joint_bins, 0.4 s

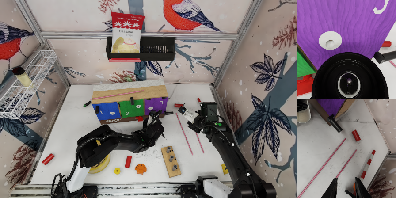R joints 2 64 50 -34 -5 -54, 320 -279 179, 65 11 -75, 66 -57 49, 27. L joints -59 122 67 27 -45 -22, 374 -78 89, 93 -14 -35, -16 -99 0, 52. Camera -116 -31 883, 63 -2 -77, -1 -100 2

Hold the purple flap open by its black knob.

124 147 131 144 105 92 96 124 108 128 103 124 123 32
